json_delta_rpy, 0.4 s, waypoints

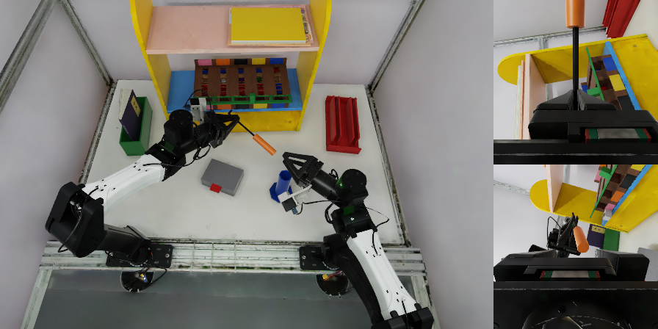R 208 -141 278, 61 79 3, 21 -13 -97, 50. L 334 7 289, 60 -79 -13, 2 18 -98, 6. Camera -198 -24 969, 49 -1 -87, 1 -100 1

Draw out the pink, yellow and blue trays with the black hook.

{"right": {"position": {"x": 0.6, "y": 0.4, "z": 6.2}, "rotation": {"roll": 0.0, "pitch": -0.6, "yaw": -0.4}}, "left": {"position": {"x": 1.1, "y": 16.8, "z": -0.1}, "rotation": {"roll": -4.1, "pitch": 6.0, "yaw": 2.8}, "grip": 0.00}}
